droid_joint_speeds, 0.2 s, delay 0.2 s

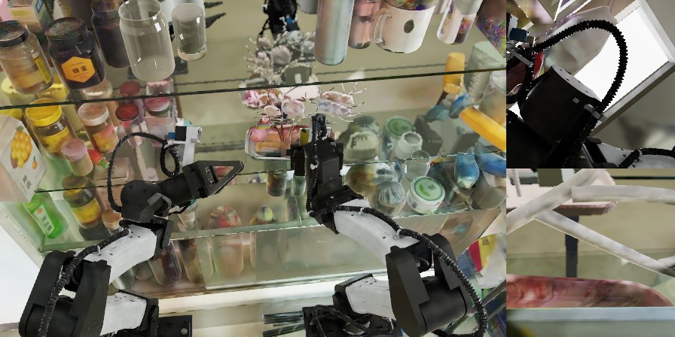R joints 19 62 30 16 25 3, 357 -181 305, 96 -11 -25, -10 -99 7, 71. L joints -21 64 21 76 55 -84, 202 6 424, 16 -94 31, -59 16 79, 25. Camera -311 6 1058, 62 -4 -78, -7 -100 -1

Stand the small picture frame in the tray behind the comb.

[-0.03, 0.06, 0.22, -0.36, -0.06, 0.08, 0.36, 0.00, 0.00, 0.00, 0.00, 0.00, 0.00, 0.71]
